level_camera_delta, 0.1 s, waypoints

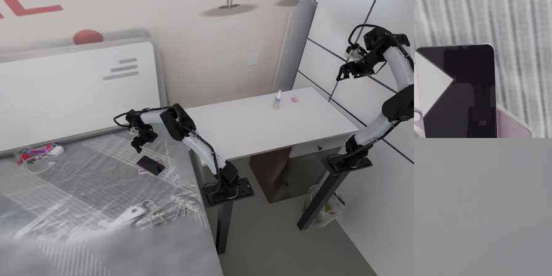R 667 561 956, -11 87 47, 97 -1 24, 92. L -345 919 843, -17 98 13, 58 -1 82, 92. Camera 1061, 0 71 70, 100 0 0

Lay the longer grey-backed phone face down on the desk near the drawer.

L488508499501496502500
